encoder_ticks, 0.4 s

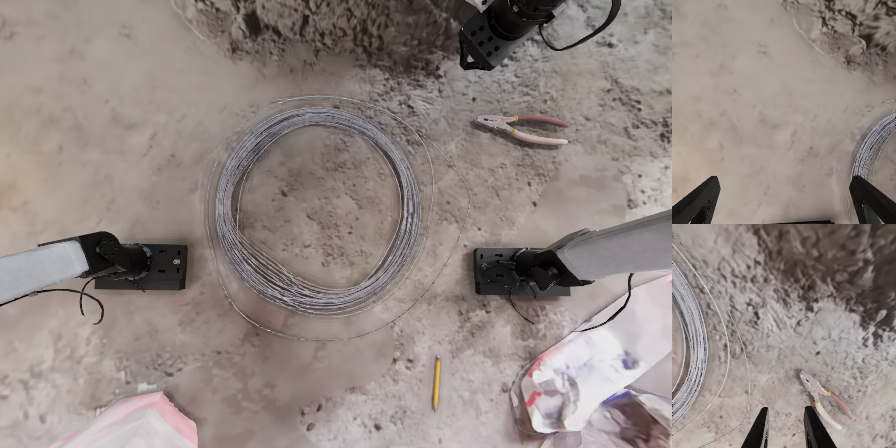R joints 31 104 97 -74 7 -13, 330 -226 186, 19 -1 -98, 67 -73 14, 27. L joints 12 75 95 -83 7 12, 272 437 318, 48 -2 -88, -4 -100 0, 95. Camera 40 -25 559, 8 2 -100, 1 -100 -2
2397,3227,3155,1202,2123,1901,27,2186,2902,3135,1106,2129,2189,95

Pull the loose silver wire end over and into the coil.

2454,3352,3257,1191,2109,1838,26,2186,2902,3135,1106,2129,2189,95
